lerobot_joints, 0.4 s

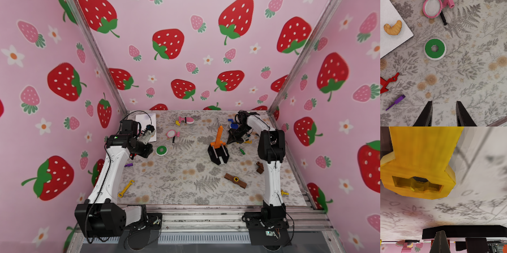R joints 5 139 116 -72 -30 79, 438 -192 27, -12 49 -86, -97 -23 0, 0. L joints 2 73 71 -64 14 25, 287 275 203, 40 -22 -89, -45 -89 2, 29. Camera -118 62 886, 63 0 -78, -1 -100 -1
{"right_j1.pos": 4.6, "right_j2.pos": 139.0, "right_j3.pos": 115.6, "right_j4.pos": -72.1, "right_j5.pos": -30.0, "right_j6.pos": 78.7, "right_grip.pos": 0, "left_j1.pos": 1.8, "left_j2.pos": 73.3, "left_j3.pos": 71.2, "left_j4.pos": -64.3, "left_j5.pos": 13.6, "left_j6.pos": 25.3, "left_grip.pos": 31}

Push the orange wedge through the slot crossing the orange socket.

{"right_j1.pos": 6.1, "right_j2.pos": 138.3, "right_j3.pos": 114.3, "right_j4.pos": -70.5, "right_j5.pos": -30.0, "right_j6.pos": 80.5, "right_grip.pos": 0, "left_j1.pos": 1.8, "left_j2.pos": 73.3, "left_j3.pos": 71.2, "left_j4.pos": -64.3, "left_j5.pos": 13.6, "left_j6.pos": 25.3, "left_grip.pos": 31}
